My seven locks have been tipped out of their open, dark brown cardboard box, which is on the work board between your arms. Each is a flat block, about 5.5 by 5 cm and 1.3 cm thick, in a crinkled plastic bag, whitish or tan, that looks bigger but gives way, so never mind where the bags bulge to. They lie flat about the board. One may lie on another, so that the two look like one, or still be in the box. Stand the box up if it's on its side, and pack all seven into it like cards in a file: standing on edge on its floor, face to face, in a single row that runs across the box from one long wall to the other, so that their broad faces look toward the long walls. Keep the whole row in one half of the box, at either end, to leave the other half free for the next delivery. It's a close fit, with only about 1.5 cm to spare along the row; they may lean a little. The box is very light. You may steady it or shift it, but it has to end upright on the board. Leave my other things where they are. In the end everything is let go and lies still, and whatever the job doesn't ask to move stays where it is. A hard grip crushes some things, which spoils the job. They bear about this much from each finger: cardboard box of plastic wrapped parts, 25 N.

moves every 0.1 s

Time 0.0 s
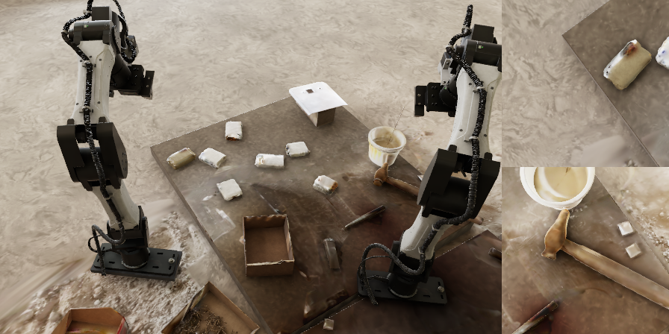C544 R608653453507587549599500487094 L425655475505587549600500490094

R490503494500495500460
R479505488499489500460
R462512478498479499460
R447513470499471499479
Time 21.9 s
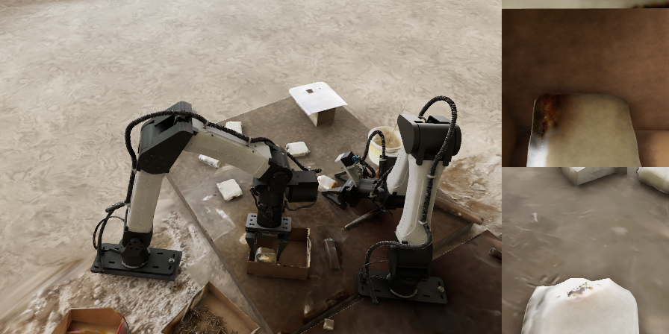C544 R556728469424538553557499582079 L508718398494594465599501487052

R501508498497501499500 L495507494497499501490
R501508497497501499500 L495507494497499501490
R501508497497501498500 L495507494497499501490
R501508497497501498500 L495507494497499501490
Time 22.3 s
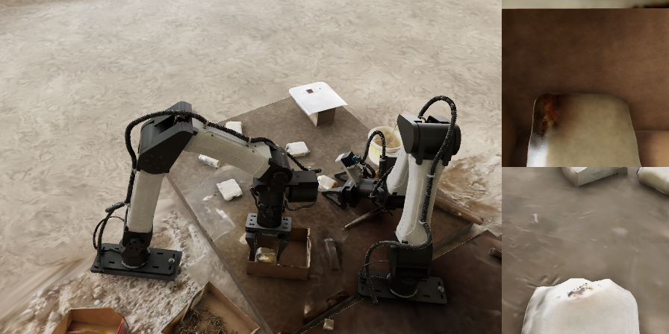C544 R556728469424538553556499583079 L508718398494594465599501487052

R501507497497501498500 L495507494497499501490
R502507497497501498500 L495507494497499501490
R501507498497501498500 L495506494497499501490
R501507497497501498500 L495506494497499501490
R502507497497501498500 L495507494497499501490
R501507497497501498500 L495507494497499501490
R501503498497501498460 L497503499499500501514
R501498498497501498460 L500499503501500500506
R503498500498502497470 L500499503
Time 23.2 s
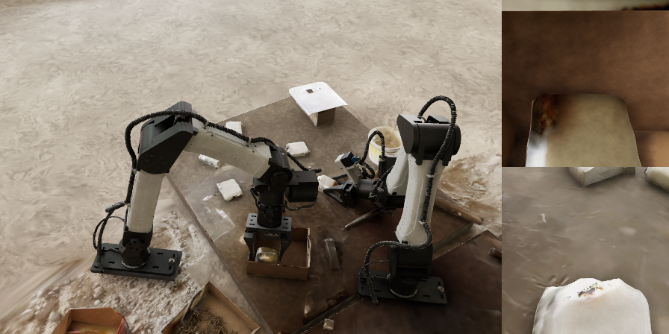C544 R556728468423538551555501583051 L508718398495594465599501487059

R504498501498503497479 L499499503
R504498501499503498479 L499499503
R504498501499502498479 L499499503
R503498501499502498490 L499494503501500499500
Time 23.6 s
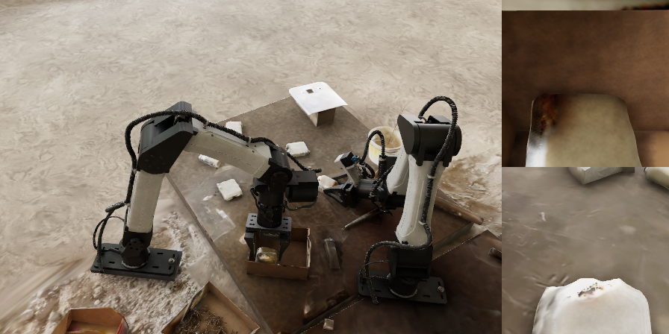C544 R556728468423539551556501583051 L508718398495594465599501487058

R503498501499502498490 L499489504501500497500
R502478504504502498490 L500480505502500495500
R502457508509502498490 L501471507503500492500
R497440503509504497490 L500461512507501493500
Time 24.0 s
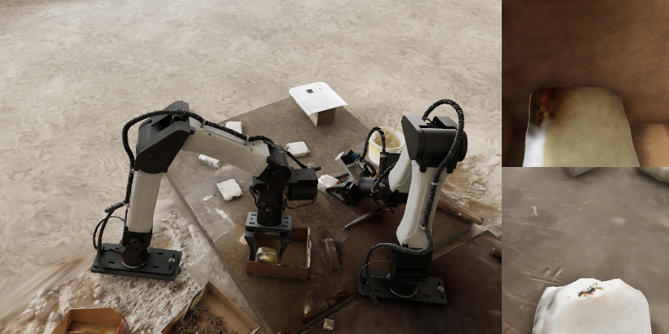C544 R558725468428545554560500580051 L509715399497594466599498487058

R490426499512504497490 L499455517510501496500
R478433486504509495490 L489457528516506500500
R472448475495514495490 L477463537521511503500
R471474467481521492490 L461469548525519500500
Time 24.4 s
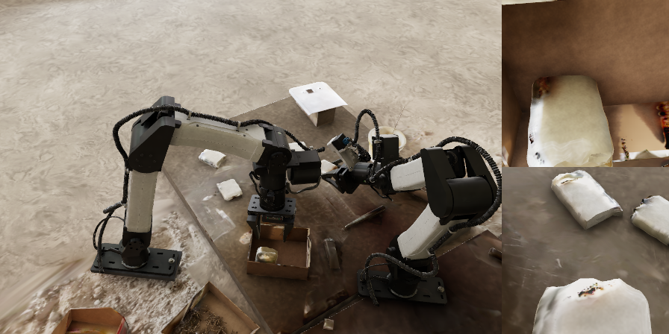C544 R550707461438551560565491576051 L510705405500598479598496480058

R475493466472527489490 L452469556527525496500
R478490471471532487490 L447474562528530492500
R480474478476535487490 L445482562529533491500
R479459482482538490490 L449491562528535491500
